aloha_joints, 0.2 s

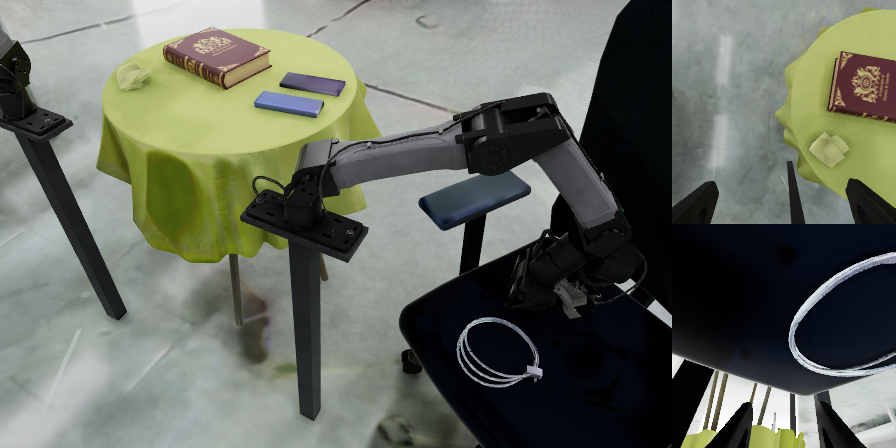R joints -69 161 116 -63 -5 14, 160 -719 -161, -2 34 -94, -100 -9 -1, 48. L joints 12 75 99 -84 7 11, 275 387 318, 50 -1 -87, -2 -100 0, 92. Camera -530 -669 608, 64 31 -70, 45 -89 2
[0.203, 1.316, 1.728, -1.460, 0.127, 0.190, 1.00, -1.206, 2.817, 2.018, -1.094, -0.095, 0.242, 0.53]

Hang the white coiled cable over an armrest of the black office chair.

[0.203, 1.316, 1.728, -1.460, 0.127, 0.190, 1.00, -1.216, 2.856, 2.040, -1.082, -0.072, 0.219, 0.51]
